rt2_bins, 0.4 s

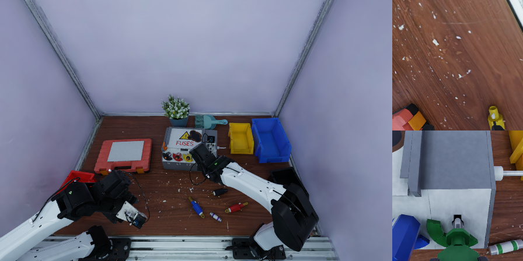R 321 -122 146, 68 -6 -73, -9 -100 0, 30. L 109 176 170, 22 -27 -94, -80 50 -33, 43. Camera -117 -69 877, 64 1 -77, 0 -100 -1

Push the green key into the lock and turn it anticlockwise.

0 134 130 130 132 123 126 205 128 128 128 128 128 128 132
